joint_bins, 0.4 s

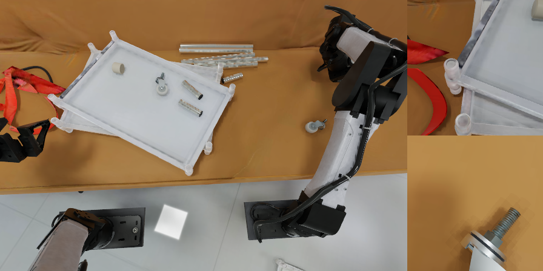R joints -21 151 125 -46 45 68, 477 -559 6, -5 -73 -68, -99 10 -3, 37. L joints 56 60 39 -35 49 47, 240 384 166, 83 -10 -54, -11 -99 1, 92. Camera 43 3 567, 36 -5 -93, -5 -100 4

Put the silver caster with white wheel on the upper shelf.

132 119 129 114 129 132 0 128 128 128 128 128 128 255
